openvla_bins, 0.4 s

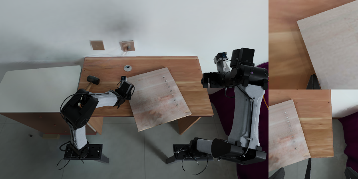R 373 -39 701, 3 1 100, 100 -1 -3, 95. L -66 15 1018, 5 -19 98, 100 6 -4, 0. Camera 905, -2 -49 -87

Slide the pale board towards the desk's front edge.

128 128 128 128 128 128 255 152 116 132 129 132 135 0
